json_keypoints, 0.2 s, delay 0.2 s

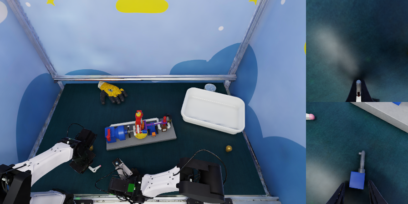R 135 61 18, 56 29 -78, 59 -80 12, 35. L 185 266 16, 7 9 -99, 83 -56 1, 7. Camera -125 -58 883, 64 -1 -77, -1 -100 0
{"right": {"points": [67.3, 25.7, 110.9, 118.4, 82.6, 14.4, 150.8, 38.7, 21.3]}, "left": {"points": [177.0, 255.7, 135.8, 196.2, 258.3, 16.6, 173.5, 273.7, 16.4]}}

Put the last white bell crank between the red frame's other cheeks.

{"right": {"points": [73.5, 40.1, 120.1, 125.9, 87.9, 19.3, 153.8, 39.9, 26.6]}, "left": {"points": [177.0, 255.7, 135.8, 193.1, 260.2, 16.6, 176.5, 271.4, 16.5]}}
